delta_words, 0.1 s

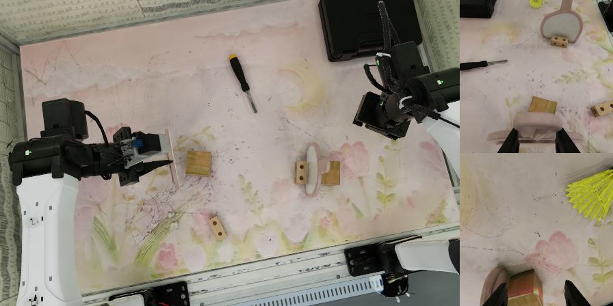R 321 699 174, 2 100 4, 92 0 -39, 50. L -131 618 90, 78 60 16, 20 0 -98, 32. Camera 832, 0 99 15, 100 0 0

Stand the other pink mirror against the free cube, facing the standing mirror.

R right 36 down 5 away 18 tipaway 5 cw 14 tipright 3 close 1 L right 45 up 29 near 5 tipaway 2 cw 3 tipright 12 close 32
